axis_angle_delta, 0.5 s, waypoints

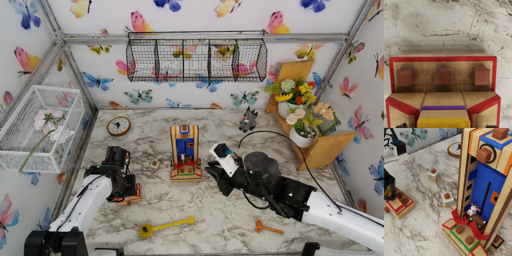R 236 6 265, 57 72 -39, 78 -62 -1, 18. L 249 305 82, 27 3 -96, 20 -98 2, 53. Camera -120 62 867, 65 0 -76, -1 -100 0

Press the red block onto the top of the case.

right position: -0.2 0.0 0.9; rotation: 0.74 -0.60 0.30 1.6; gripper: 1.7
left position: -0.2 0.1 0.1; rotation: 0.69 0.62 0.37 1.4; gripper: 5.4
